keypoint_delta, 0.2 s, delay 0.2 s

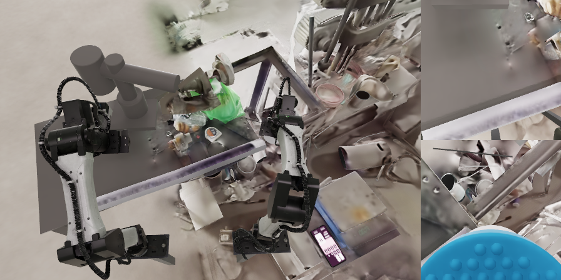R 251 811 512, 10 88 46, 97 1 -24, 78. L -314 665 380, 0 88 48, 100 -2 3, 94. Camera 967, -1 86 50, 100 1 0

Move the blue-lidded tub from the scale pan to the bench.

R459511541495504486486502507 L500500500
